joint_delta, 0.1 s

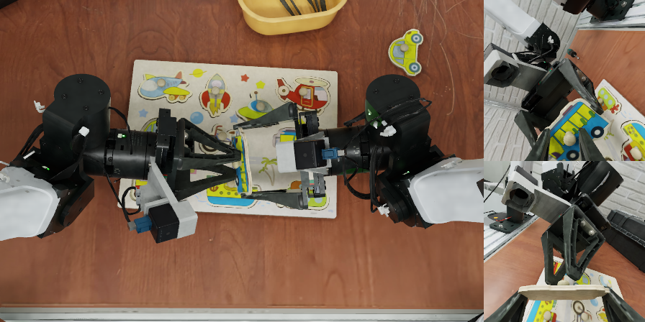R joints 29 101 28 56 -65 -34, 227 -9 111, -8 99 -13, 95 11 30, 79. L joints -29 92 27 45 61 82, 218 15 124, -3 -99 -17, -45 17 -88, 29. Camera -2 5 850, 30 -1 -96, 0 -100 1

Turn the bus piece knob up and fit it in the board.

R500500500500501500459 L498513499509487500501
